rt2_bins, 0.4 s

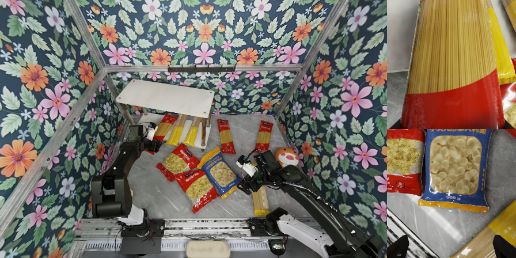R 173 -182 155, 25 36 -90, 64 -76 -13, 94. L 410 286 139, 62 -26 -74, -37 -93 2, 73. Camera -108 60 897, 63 0 -78, 0 -100 -1

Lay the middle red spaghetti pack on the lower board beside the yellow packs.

0 109 94 114 114 135 55 0 176 119 110 128 129 133 165
